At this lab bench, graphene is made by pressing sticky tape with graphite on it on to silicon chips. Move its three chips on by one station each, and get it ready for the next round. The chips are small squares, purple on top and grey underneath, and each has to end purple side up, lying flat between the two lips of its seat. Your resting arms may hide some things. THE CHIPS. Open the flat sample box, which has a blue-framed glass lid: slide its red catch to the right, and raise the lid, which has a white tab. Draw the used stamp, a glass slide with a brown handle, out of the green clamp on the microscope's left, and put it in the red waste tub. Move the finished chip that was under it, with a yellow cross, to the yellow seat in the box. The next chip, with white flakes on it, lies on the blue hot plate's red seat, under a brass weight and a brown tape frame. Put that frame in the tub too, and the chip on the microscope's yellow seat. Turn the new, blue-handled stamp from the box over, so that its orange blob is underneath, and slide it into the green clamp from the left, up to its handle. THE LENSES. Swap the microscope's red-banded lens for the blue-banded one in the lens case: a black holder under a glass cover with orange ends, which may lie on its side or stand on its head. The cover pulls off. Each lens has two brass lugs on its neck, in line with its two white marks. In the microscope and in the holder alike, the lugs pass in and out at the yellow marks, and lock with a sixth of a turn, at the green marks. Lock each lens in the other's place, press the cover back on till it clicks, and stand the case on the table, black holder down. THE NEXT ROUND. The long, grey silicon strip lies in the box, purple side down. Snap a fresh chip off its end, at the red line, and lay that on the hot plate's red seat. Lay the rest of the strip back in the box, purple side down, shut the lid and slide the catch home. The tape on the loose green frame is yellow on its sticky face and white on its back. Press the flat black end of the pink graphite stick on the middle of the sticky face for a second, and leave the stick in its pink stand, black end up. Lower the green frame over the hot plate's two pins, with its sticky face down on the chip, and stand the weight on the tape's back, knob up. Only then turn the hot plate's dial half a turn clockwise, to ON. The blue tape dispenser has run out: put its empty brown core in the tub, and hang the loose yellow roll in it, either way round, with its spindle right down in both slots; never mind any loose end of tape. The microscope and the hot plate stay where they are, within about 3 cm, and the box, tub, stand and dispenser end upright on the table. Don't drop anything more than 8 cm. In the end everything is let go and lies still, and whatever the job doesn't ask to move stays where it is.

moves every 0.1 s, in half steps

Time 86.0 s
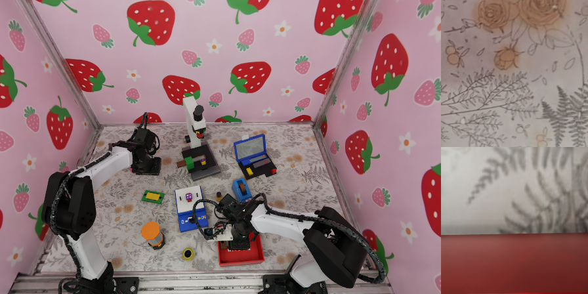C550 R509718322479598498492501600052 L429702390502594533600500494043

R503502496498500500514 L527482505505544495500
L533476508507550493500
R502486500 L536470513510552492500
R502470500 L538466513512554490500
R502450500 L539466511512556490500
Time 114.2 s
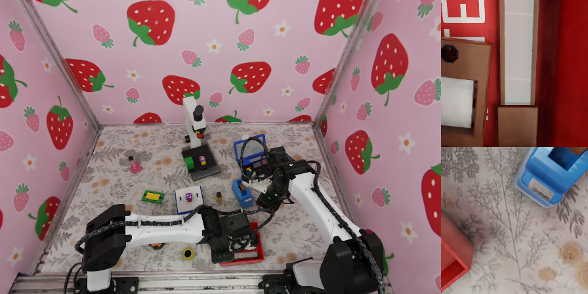C550 R535688348480597515554498584060 L504708312518598500509499400042

R440514546521518520500 L504454503
R437516553524522523500 L496446499
R444514546521520520500 L494450499
R441512554524522523500 L491434504
R435510563528524524500 L482420507
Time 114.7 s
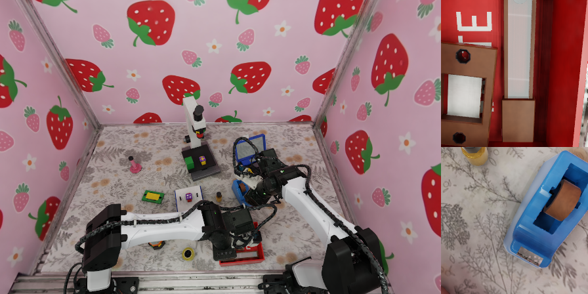C550 R525690356471591529562495578060 L505702312517598500509499400042

R443510552523520521500 L484422507
R447508555525520519500 L463436525500490498500
R450506560527524519500 L437452543500478500500
R448508557527524519500 L427460551500474500500
R448506559527524519500 L418470554500470500500
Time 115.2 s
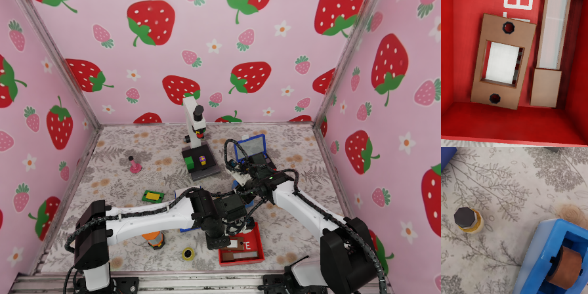C550 R515693364464583542570494572060 L498694319518598502519499402042

R450502562529524520500 L419480552500472500500
R449500564530524522500 L418484554500470500500
R464498550525520517500 L444484538502480498500
R464496550525522517500 L446482538503480496500
R459492553527522517500 L443482542503478496500
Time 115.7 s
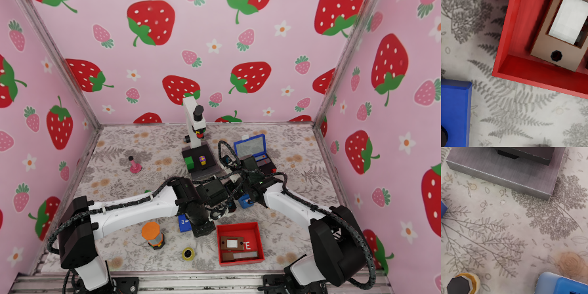C550 R507694372461574555576493564060 L485694328515599504535499406042

R451496556529524520500 L431484552503474496500
R465498544523520517500 L447482543503478494500
R467494545525522519500 L448482539503480494500
R464490550527522519500 L445484540503478494500
R453492554528524522500 L433484550503474496500
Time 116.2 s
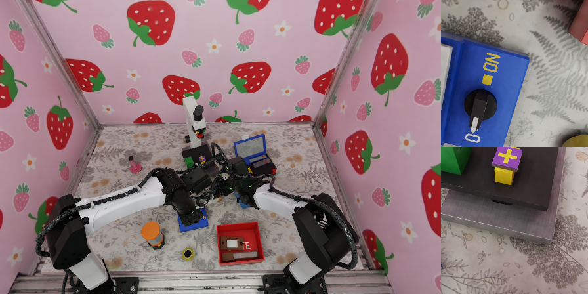C550 R499697380460565565582493557060 L474694338514599507550499413042

R464492540523520517500 L447484541503480496500
R465484544527522519500 L448484539505482497500
R462474550530522522500 L444486538503480496500
R453478556534524525500 L432484548503476496500
R463476546528520522500 L446482537505482495500
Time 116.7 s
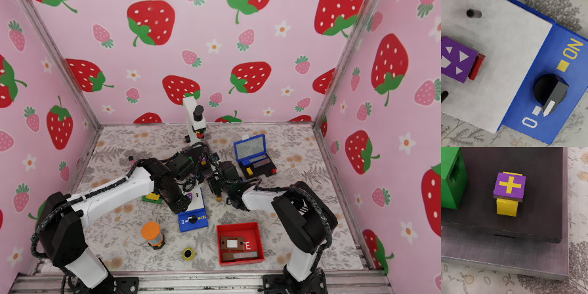C550 R491701385462556573587494550060 L462694348512599509565499424042

R460464549530522524500 L447484535505484497500
R457456555534524527500 L444484536505482497500
R450460558535524529500 L438484545505480497500
R461468543528520524500 L448486539505484497500
R480466529523516519500 L459486531505488497500
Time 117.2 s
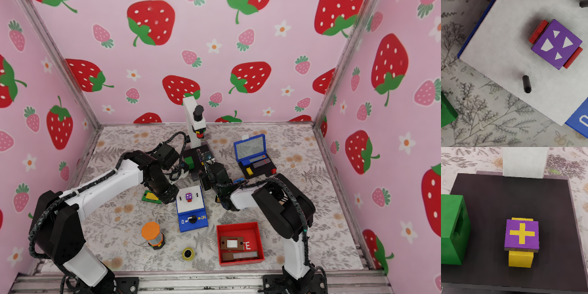C550 R484702392464545581590496543060 L452694356511599511575499434042

R492458519519514516500 L466484526505492497500
R495460513516512513500 L468484527505492497500
R496468509512510512500 L470484527505492497500
R495474507510508510500 L479484523505494497500
R495474507510506510500 L484484521505496497500
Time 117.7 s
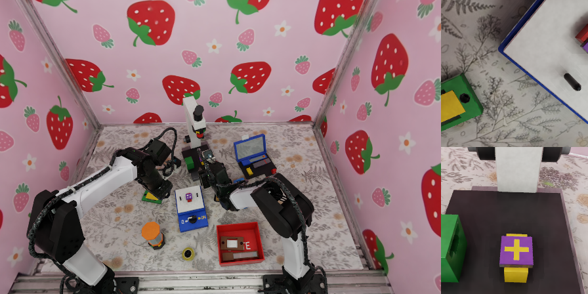C550 R484700394465541584592497540060 L446694360510599513580500440042

R495474507510506510500 L488484520505496497500
R495476505511506508500 L488486520
R495476505509506508500 L488488520502498498500
R495478505509506508500 L488488520502496498500
R495478505509506508500 L491490517
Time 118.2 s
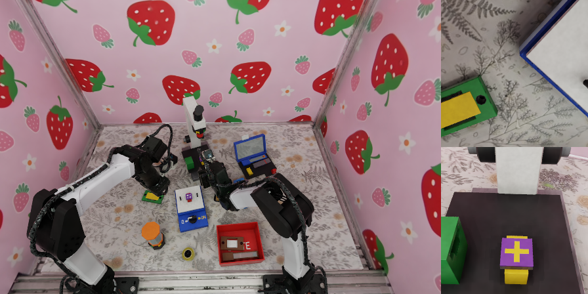C550 R484700394465541584592497540060 L443693363510599514582500443042

R495478505509506508500 L494490509
R495478505509506508500 L497490506
R495478505509506508500 L499490506
R495480505509506508500 L499490506
R497484504507504505500 L499490506
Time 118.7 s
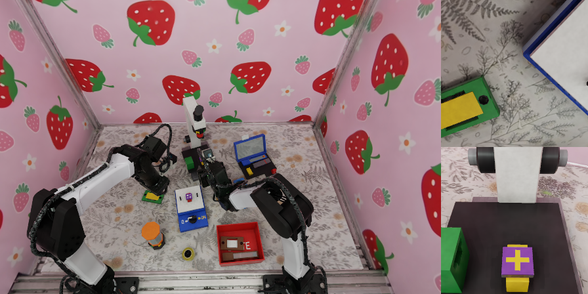C550 R483698395465537586592498538060 L443693363510599514583500444042

R500492502504504503500 L499490506
R502496502 L499490506
L497492504
L498496500
hold
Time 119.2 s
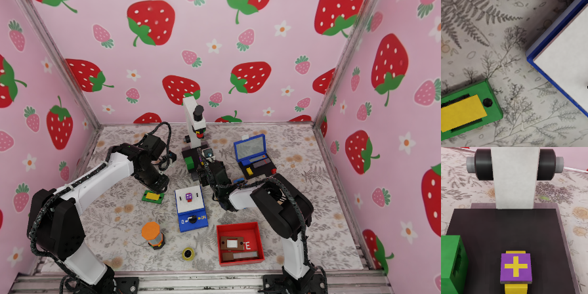C550 R483697395466536587593499537060 L443692364510598515583500444042

hold
hold
hold
R492512523
R486520540502500502500
R486522540
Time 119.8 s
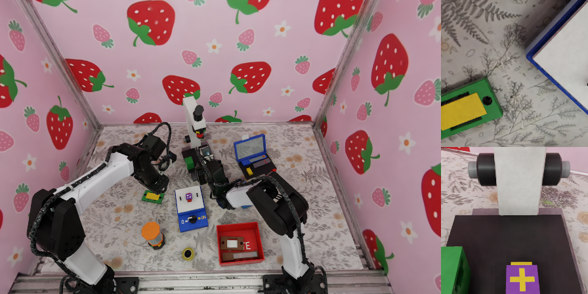C550 R480698398466535587593499537060 L443692364510598515582500443042

R489524535
R496516534
R495512538
R499510526
R500512520
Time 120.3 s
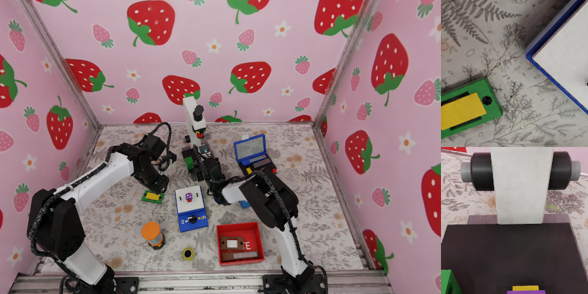C550 R478701404466535588593500536060 L443692364510598515582500443042

R499512518
R498514520
R500514520
R503516519
R502514521
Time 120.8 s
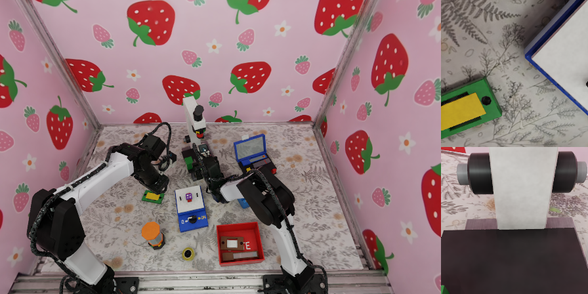C550 R477703407467534588593500536060 L443692364510598514582500443042

R501514516
R502512511
R503510507
R503508505
R503508505
R503508505
R503508505
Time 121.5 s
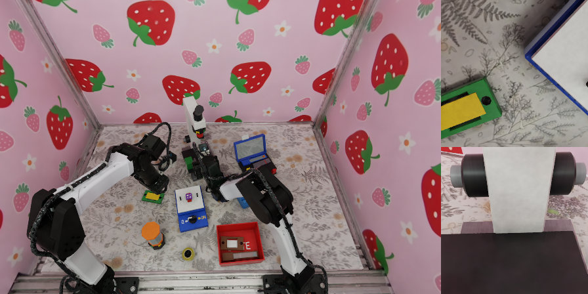C550 R477703408467534588594500535060 L443692364510598514582500443042

R503508505
R504508503
R504506503
R502504500
hold
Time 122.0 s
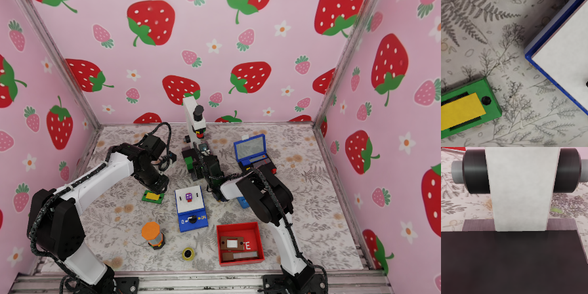C550 R477704408465535587593500537060 L443692364510598514582500443042

hold
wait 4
R502502500498500500495
R502502500498500500495
R502500500500500500490
R502500500500500500490
